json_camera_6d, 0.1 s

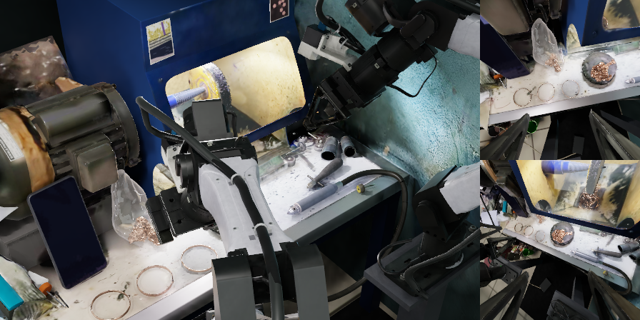R 129 -71 1049, -62 54 57, 49 -30 82, 85. L -77 89 984, -27 34 90, 88 -28 38, 85. Camera 807, 0 -80 -60
{"right": {"position": [0.129, -0.071, 1.049], "rotation": [-0.615, -0.784, 0.083, 0.491, -0.299, 0.818], "gripper": 0.085}, "left": {"position": [-0.077, 0.089, 0.984], "rotation": [-0.379, -0.897, 0.228, 0.884, -0.278, 0.376], "gripper": 0.085}}

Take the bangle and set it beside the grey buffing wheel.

{"done": true}
